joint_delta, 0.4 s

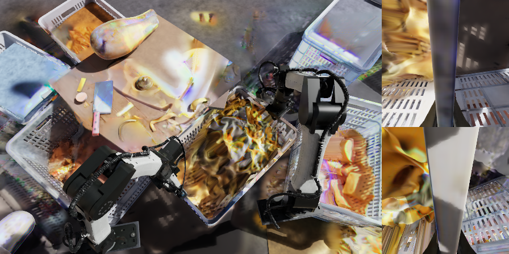R joints -12 135 86 -49 4 -44, 369 -401 291, -15 -5 -99, 54 -84 -4, 15. L joints -47 115 48 -23 4 99, 183 93 286, -5 -6 -100, -55 84 -2, 14. Camera -11 2 1227, 39 -3 -92, -16 -99 -3

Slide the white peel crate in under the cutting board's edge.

R524503600417493509485 L534477522504521524486
